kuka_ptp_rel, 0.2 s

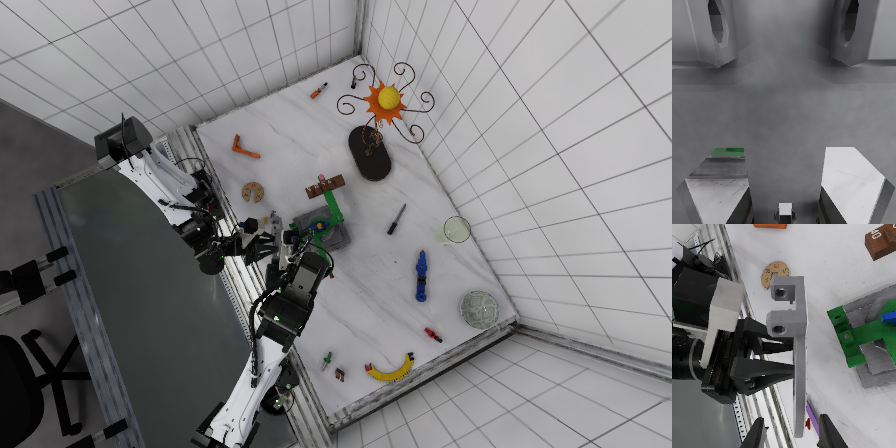R joints 37 79 82 -68 -34 -16, 188 -49 247, -7 65 -75, 86 -34 -38, 33. L joints -84 76 33 3 -56 -59, 173 12 144, 87 -34 -36, -20 -90 39, 35. Camera 297 -149 976, 8 16 -98, 89 -45 0

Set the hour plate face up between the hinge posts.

R: PTP_REL {A1 -0.06, A2 -0.05, A3 -0.13, A4 0.05, A5 -0.03, A6 -0.08}
R: GRIP(33.5)
L: PTP_REL {A1 -0.01, A2 0.00, A3 -0.02, A4 0.05, A5 0.00, A6 0.03}
L: GRIP(0.0)
